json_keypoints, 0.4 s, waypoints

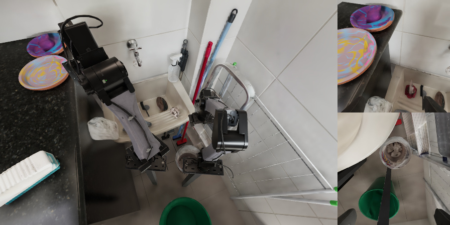R 244 -138 237, 8 0 -100, 23 -97 2, 91. L 183 314 707, 65 59 -49, 67 -74 0, 69. Camera -182 39 1055, 51 1 -86, 6 -100 2
{"right": {"points": [234.3, -138.0, 356.8, 231.2, -83.4, 236.4, 257.0, -191.8, 238.1]}, "left": {"points": [105.1, 243.9, 765.5, 212.4, 281.5, 706.9, 152.8, 347.1, 706.8]}}

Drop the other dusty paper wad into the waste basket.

{"right": {"points": [313.2, -37.8, 367.8, 311.1, 18.2, 249.0, 346.1, -82.4, 248.8]}, "left": {"points": [105.0, 243.9, 765.5, 212.6, 281.3, 707.0, 152.5, 347.4, 707.0]}}
